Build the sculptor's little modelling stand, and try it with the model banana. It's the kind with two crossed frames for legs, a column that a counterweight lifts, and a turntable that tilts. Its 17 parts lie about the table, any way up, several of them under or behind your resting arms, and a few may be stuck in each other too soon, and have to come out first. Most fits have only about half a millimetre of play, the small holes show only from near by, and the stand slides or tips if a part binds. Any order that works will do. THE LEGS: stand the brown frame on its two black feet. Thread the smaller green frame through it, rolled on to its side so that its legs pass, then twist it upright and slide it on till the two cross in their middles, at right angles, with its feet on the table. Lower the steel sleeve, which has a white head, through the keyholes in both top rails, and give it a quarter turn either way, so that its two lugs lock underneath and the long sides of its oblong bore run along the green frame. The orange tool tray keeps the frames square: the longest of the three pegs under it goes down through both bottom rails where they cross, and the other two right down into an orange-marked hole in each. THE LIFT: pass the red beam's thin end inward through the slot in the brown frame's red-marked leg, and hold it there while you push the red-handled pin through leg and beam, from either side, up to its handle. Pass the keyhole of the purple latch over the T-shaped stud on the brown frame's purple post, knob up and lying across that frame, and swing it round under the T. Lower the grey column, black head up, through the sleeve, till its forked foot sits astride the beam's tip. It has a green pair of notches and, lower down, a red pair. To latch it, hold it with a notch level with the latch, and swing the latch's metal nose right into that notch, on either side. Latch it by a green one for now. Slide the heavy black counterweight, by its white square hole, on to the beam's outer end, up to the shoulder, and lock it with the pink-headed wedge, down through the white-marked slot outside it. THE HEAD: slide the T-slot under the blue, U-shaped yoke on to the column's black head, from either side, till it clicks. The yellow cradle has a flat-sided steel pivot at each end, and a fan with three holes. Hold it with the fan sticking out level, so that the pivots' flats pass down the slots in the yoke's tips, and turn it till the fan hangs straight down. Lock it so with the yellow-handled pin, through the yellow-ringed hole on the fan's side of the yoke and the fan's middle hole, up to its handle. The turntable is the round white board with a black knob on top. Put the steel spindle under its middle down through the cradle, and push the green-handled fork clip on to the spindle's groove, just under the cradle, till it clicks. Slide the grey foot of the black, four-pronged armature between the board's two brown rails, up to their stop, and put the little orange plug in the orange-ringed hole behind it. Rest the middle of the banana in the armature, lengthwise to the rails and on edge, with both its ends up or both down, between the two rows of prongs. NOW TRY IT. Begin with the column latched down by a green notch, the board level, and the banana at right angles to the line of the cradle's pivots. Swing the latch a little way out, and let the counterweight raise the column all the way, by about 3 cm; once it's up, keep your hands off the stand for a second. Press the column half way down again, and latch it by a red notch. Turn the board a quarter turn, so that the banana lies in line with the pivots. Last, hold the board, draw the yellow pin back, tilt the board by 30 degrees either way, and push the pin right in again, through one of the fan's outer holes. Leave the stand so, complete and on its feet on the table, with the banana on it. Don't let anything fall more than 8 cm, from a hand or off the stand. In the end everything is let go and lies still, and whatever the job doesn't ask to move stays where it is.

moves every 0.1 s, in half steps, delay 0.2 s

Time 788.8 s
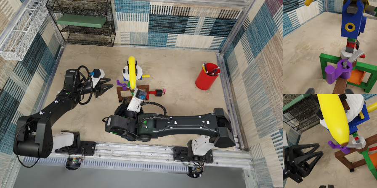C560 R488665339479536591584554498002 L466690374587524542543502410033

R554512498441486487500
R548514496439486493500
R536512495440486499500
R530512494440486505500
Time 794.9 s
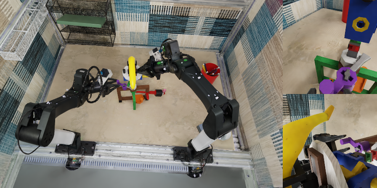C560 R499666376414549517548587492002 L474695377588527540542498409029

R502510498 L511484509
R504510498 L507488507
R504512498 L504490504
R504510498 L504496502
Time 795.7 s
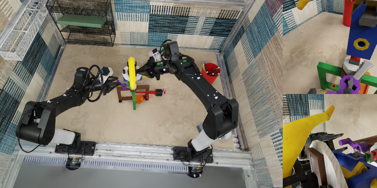C560 R499667376414549517548587493002 L475693379588525541542500409029

L500500498500500500472
L500500498500500500472
L500500498500500500488
L500500498500500500488
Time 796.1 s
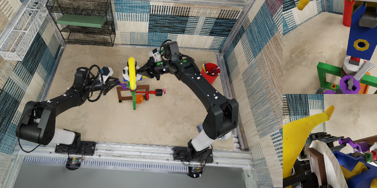C560 R499667376414549517548587493002 L475693379588525541542500409013

L500500498500500500488
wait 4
R502502500 L498500498500498502490
R502504500 L498500498502494502490
R500506500 L498500496502490502490
R500508500 L498500496502488502490
R498508502 L498500498500486500490
R498508502 L498502498500486500490
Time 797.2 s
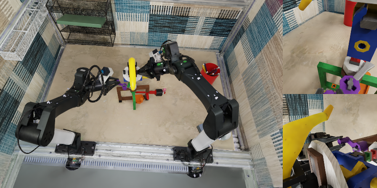C560 R499667376414549517548587492001 L475693379587525542543500410013

R498506504 L498502498500486498490
R500508504 L498500496500484498490
R500504504 L498500496500484498490
R498502502 L498500496500484500490
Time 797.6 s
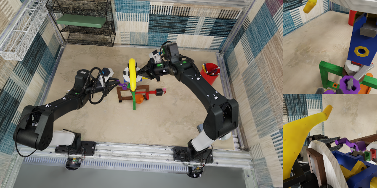C560 R499669376415549517549587492001 L475693378584525548549501413013

L498502498502490500490
L498502500502494500490
hold
hold
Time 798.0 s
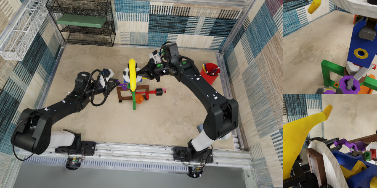C560 R499670376415549517549587492001 L475693378581526553554501416013

hold
hold
hold
hold
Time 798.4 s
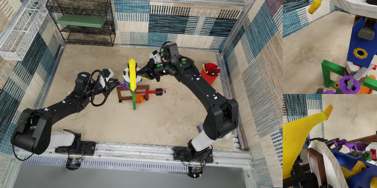C560 R499670376415549517549587492001 L474693378581525553555501416013

hold
hold
R500502500 L498502498
L498502498498500498490
